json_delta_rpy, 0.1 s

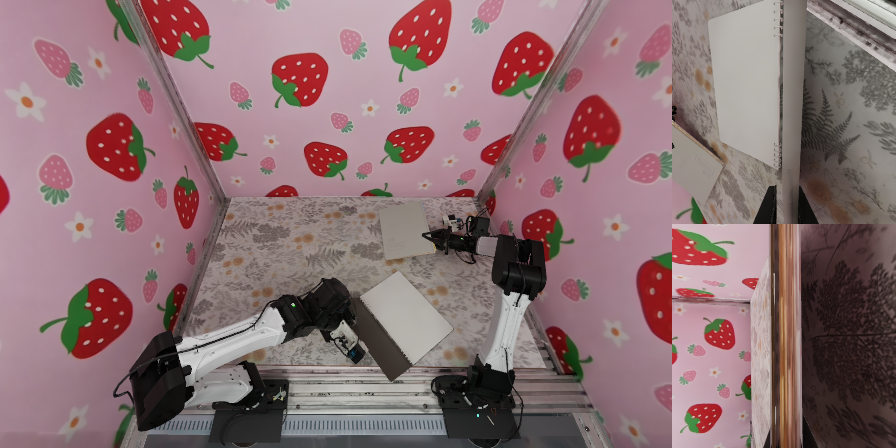R 507 -271 51, 44 86 -27, -1 -29 -96, 9. L 154 27 131, 19 -59 -79, -46 66 -60, 11. Camera -113 68 887, 63 0 -77, 0 -100 -1

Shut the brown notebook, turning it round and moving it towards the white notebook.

{"right": {"grip": 0.00}, "left": {"position": {"x": -0.1, "y": -0.7, "z": 0.0}, "grip": 0.00}}
